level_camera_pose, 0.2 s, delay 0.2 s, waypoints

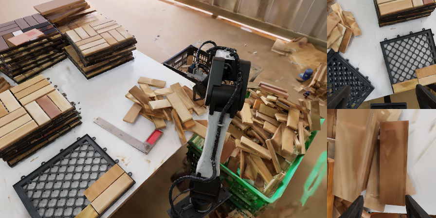R 162 651 662, -30 94 17, 72 11 69, 60. L -443 424 184, -22 89 39, 84 -2 54, 94. Camera 727, 0 74 67, 100 0 0
R540663415470594517572511569060 L389606296478589539584498554094

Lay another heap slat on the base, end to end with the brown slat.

R541659420474593526574502568061
